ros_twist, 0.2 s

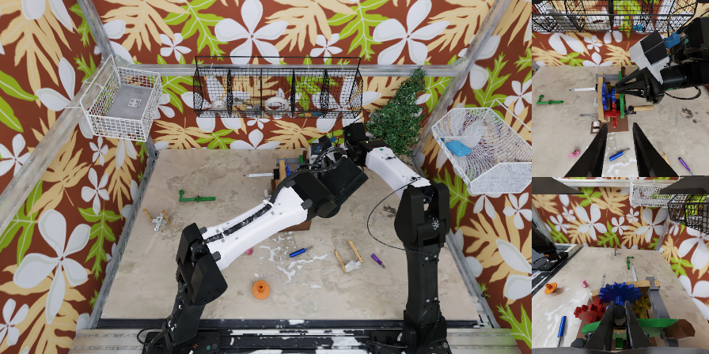R 460 -43 220, -6 97 -24, 100 6 1, 14. L 352 -43 294, 83 1 -56, 0 -100 -2, 30. Camera -125 85 874, 64 -1 -77, -1 -100 0

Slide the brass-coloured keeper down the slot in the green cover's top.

right_twist: {linear: {x: 0.002, y: -0.001, z: -0.004}, angular: {x: 0.00, y: 0.00, z: 0.00}}
right_gripper: {position: 0.000}
left_twist: {linear: {x: 0.000, y: 0.000, z: 0.000}, angular: {x: 0.00, y: 0.00, z: 0.00}}
left_gripper: {position: 0.030}
